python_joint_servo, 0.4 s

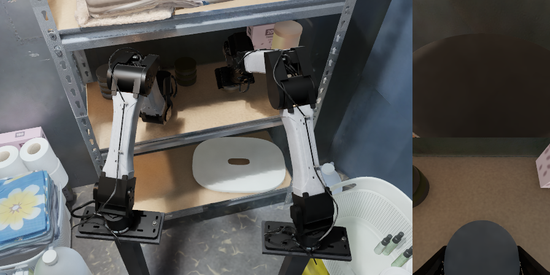R joints 21 134 101 -17 0 0, 557 -19 48, 59 23 -77, 35 -94 -1, 78. L joints -6 138 62 62 -32 -8, 551 265 31, 87 44 -21, 45 -89 0, 78. Camera -417 -24 823, 67 6 -74, 9 -100 0
right.servo_j([0.363, 2.340, 1.760, -0.304, 0.003, 0.006])
right.gripper.move(0.078)
left.servo_j([-0.098, 2.403, 1.076, 1.075, -0.551, -0.134])
left.gripper.move(0.078)

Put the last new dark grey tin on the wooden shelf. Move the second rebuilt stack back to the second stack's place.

right.servo_j([0.364, 2.415, 1.768, -0.245, 0.008, 0.009])
right.gripper.move(0.067)
left.servo_j([-0.089, 2.450, 1.093, 1.082, -0.551, -0.137])
left.gripper.move(0.072)
